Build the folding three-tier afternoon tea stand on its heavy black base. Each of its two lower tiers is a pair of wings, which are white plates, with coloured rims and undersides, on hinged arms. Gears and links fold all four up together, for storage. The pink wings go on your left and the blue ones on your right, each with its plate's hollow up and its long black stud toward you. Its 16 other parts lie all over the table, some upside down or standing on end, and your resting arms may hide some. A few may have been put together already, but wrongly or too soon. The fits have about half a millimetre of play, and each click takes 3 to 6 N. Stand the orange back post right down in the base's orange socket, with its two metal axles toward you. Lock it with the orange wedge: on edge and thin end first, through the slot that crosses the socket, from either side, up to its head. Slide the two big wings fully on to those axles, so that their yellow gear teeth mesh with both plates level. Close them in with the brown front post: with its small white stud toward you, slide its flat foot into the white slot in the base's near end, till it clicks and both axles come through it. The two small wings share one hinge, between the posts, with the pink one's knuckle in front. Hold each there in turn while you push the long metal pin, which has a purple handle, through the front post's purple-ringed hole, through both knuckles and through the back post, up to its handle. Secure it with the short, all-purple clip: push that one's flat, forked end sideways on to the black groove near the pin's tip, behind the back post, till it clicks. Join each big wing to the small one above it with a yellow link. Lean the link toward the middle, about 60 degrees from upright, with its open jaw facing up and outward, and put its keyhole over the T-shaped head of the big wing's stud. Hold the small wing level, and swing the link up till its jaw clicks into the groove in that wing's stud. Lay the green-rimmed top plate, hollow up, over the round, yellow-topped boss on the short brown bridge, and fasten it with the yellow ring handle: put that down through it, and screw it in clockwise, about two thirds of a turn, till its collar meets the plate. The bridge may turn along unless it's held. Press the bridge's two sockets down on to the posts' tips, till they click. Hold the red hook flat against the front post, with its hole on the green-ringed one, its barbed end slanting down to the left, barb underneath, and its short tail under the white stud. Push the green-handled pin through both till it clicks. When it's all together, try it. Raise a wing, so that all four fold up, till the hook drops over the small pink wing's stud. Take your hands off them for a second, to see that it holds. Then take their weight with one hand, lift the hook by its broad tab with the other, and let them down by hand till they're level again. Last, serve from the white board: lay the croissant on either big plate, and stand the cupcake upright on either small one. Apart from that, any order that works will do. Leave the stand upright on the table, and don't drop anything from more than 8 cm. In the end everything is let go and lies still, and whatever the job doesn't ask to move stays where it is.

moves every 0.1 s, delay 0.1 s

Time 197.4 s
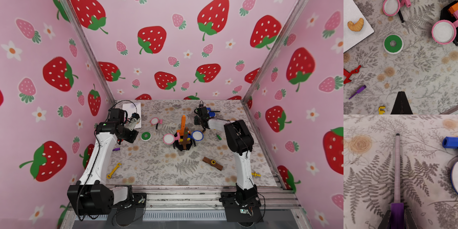C551 R555723415499574567600500501016 L449675349521589540590498456000

R500500499500500500486
R500500499500500500486
R500500499500500500486
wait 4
R502489499
R503478499
R510464486500500502490
R516451473
R521441459501499505490
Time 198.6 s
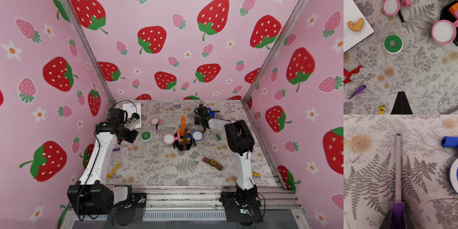C551 R555720412499575567600500502015 L449675349521589540590498456000

R523440453502499506490
R518449447501499507490
R513459443499498507490
R505470445497498507490
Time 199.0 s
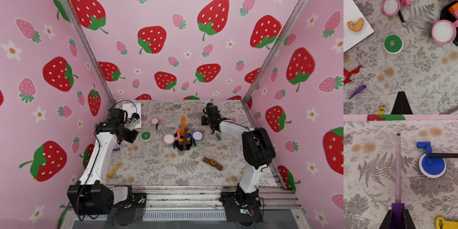C551 R562702399494572569600506502015 L449675349521589540590498456000

R499477448497498507490
R496482451497498507490
R496490464497499506490
R493491463497499506490
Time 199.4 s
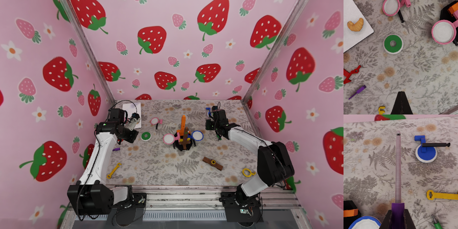C551 R564694384489571569599511504015 L449675349521589539590498456000

R491491461497499507490
R490490452497499507490
R490487450498499508490
R490488451498500508490
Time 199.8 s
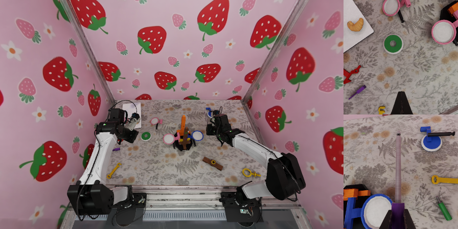C551 R561691373484571568598517506015 L449675349521589539590498456000

R490491451497500508490
R494497465497501506490
R496498465496501505490
R496498463496502505490
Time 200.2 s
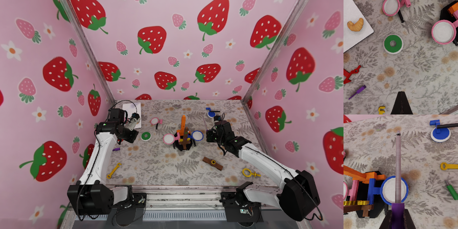C551 R557686360476569568597525509015 L449675349521589539590498456000

R493495454497501506490
R498496466498502504490
R500497467497503504490
R499500465497504504490
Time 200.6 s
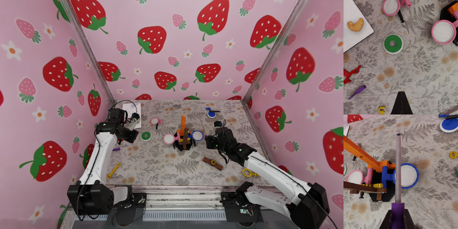C551 R553683349470567567594531512015 L449675349521589539590498456000

R496500455497503504490
R500499466497503503490
R501501470497505503490
R500504469497506503490
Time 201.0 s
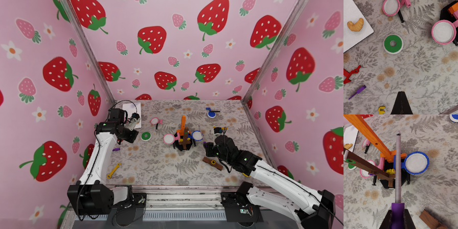C551 R549681338464566566592536514015 L449675349521589539590498456000

R493504459497504504490
R500503471498505503490
R499507477498508503490
R496512478499509503490
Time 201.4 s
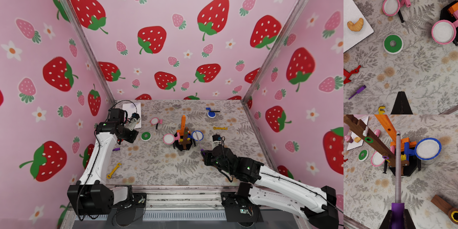C551 R544681327459565563590542515015 L449675349521589539590498456000

R487515470499506503490
R483518475499507504490
R483519484500509504490
R482517490501509505490
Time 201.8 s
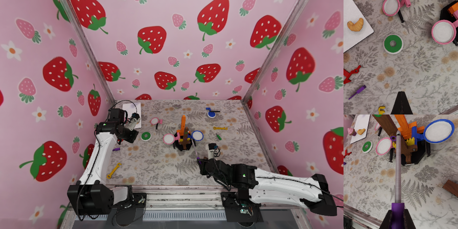C551 R536686316456566561588544516015 L449675349521589539590498456000

R486510495502508506490
R487506501503508507490
R489504505503507506490
R489506506503505504490
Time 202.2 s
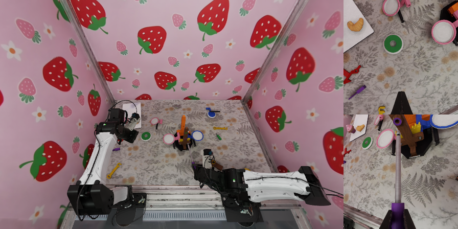C551 R530691313456565562588547512015 L449675349521589539590498456000

R492505505503504503490
R496502507503504503490
R500499509503503502490
R502498512503503501490
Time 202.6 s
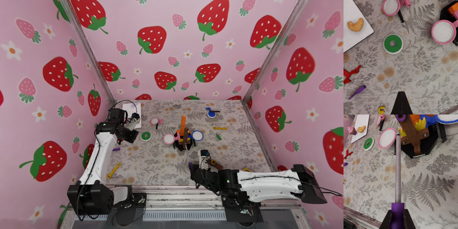C551 R526693313455564563586550511015 L449675349521589539590498456000

R504499513502503500490
R504501513502502499490
R504502509
R503503505
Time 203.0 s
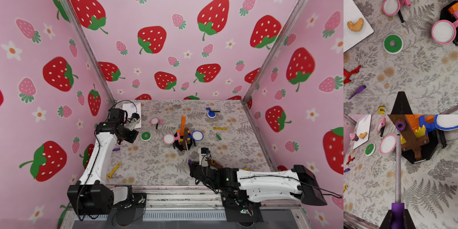C551 R526692317456562565585552509015 L449675349521589539590498456000

R503503502
R503503501
R504504500
R504504501
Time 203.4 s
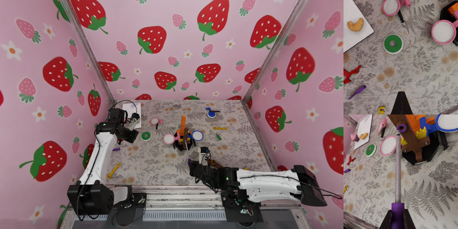C551 R526692318455561565585552510015 L449675349521589539590498456000

R504503501
R503501501
hold
hold
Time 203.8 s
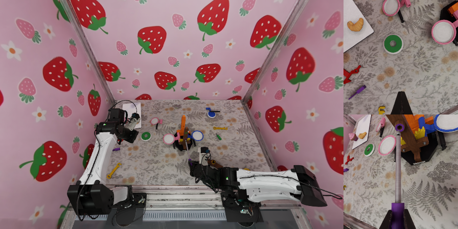C551 R527693318456562565586551510015 L449675349521589539590498456000

hold
R502501501
R502501502
R501501502
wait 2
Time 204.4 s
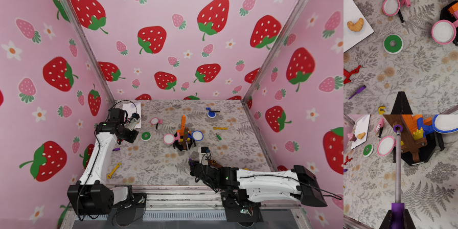C551 R527693318457562565586550510015 L449675349521589539590498456000

hold
R499500502
R499500503500500500490
R498500504
R497499503
R496499502
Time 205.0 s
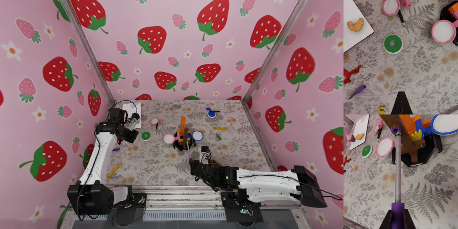C551 R528693319458562566587549509015 L449675349521589539590498456000

R496498501
R495498500
R496498500
R496498501
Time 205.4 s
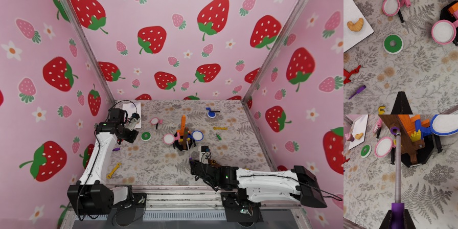C551 R528694320458563566587548509015 L449675349521589539590498456000

R496498502
R497498503
R497498504
R498498503
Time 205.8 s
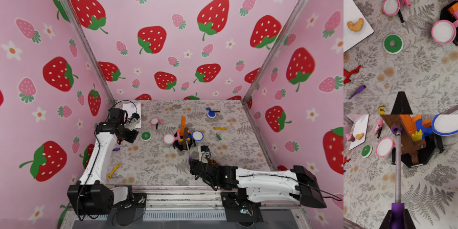C551 R527694320457563565587549510015 L449675349521589539590498456000

R498498503
R498497503
R498497503
R498497503
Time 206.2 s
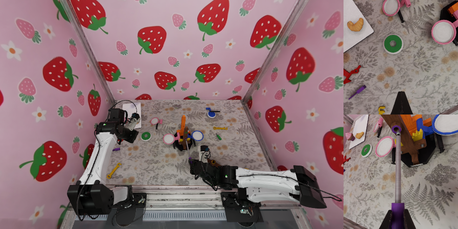C551 R527694320457563565587549510015 L449675349521589539590498456000

R498497503
R498497503
R498497503
R498497503
R499497502
R499497502
R499497501
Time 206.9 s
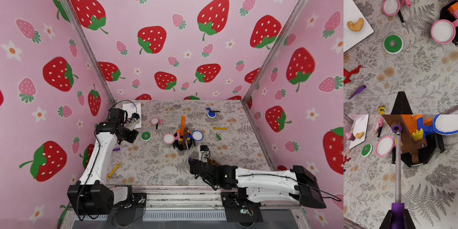C551 R527694321457563565587549510015 L449675349521589539590498456000

R499497501
R499497501
R499497501
R499497501
R499497501
R499497501
R500497501
R500498498
R500500496500500500490
R500500495
R500499494
R501497492501501500490
R502498493
R503502493
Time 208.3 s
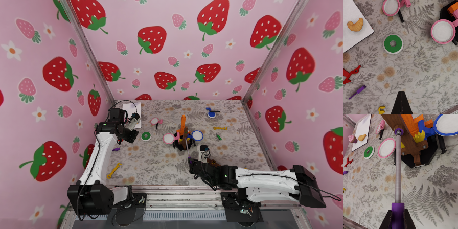C551 R526692320456561566586551510015 L449675349521589539590498456000

R505505494
R504506494
R504506493499498498490
R504506493499498497490
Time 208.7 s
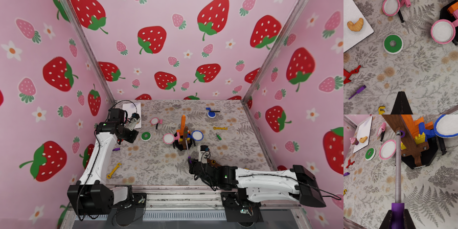C551 R526692320457560567585551509015 L449675349521589539590498456000

R504506494499499497490
R505506495498499497490
R506506497
R505505498
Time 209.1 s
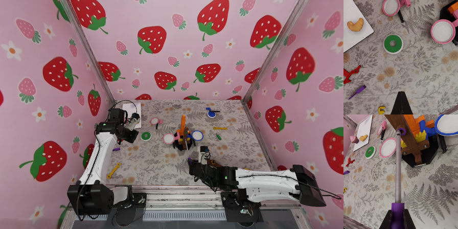C551 R526692319457561566586550510015 L449675349521589539590498456000

R503505498
R502505499
R501505499
R501504499
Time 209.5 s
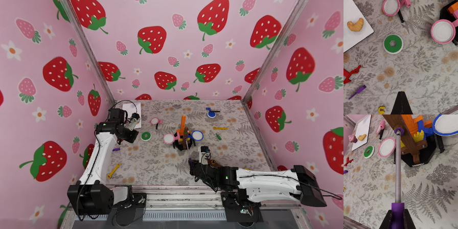C551 R527692319457561566586550510015 L449675349521589539590498456000

R500503499
R499502499
hold
hold
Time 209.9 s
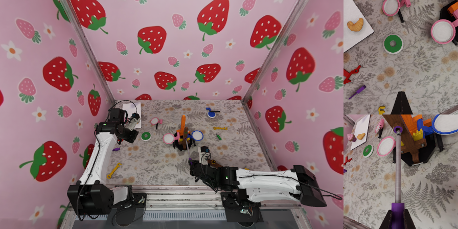C551 R527693319457562566587549510015 L449675349521589539590498456000

hold
hold
R499501502
R499501505
R499501506
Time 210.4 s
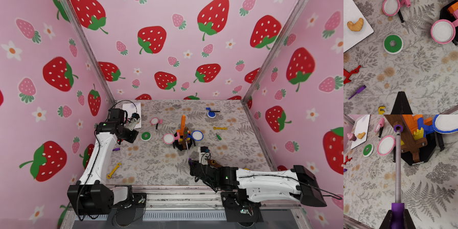C551 R527693319457563565586549510015 L449675349521589539590498456000

R498500506
R497499504
R496498503
R497498503
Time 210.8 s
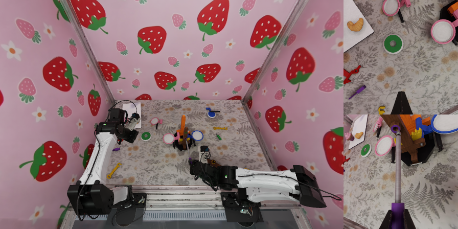C551 R527694320458563565587549509015 L449675349521589539590498456000

R497498502
R497498503
R497498503
R497498505
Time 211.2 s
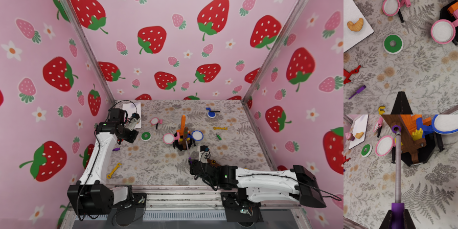C551 R527694320458563565587549509015 L449675349521589539590498456000

R498499505
R499499504
R499499502
hold
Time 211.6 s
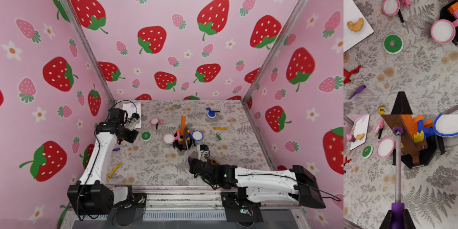C551 R527693321457562565587549510015 L449675349521589539590498456000

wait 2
R499499503
R499499506
R499499506
R499499507499501499490
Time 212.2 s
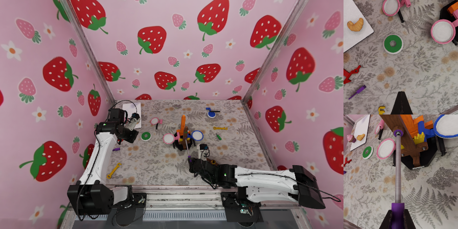C551 R526693323457562565586549510015 L449675349521589539590498456000

R498499507
R499499506
R500499504
R500499502
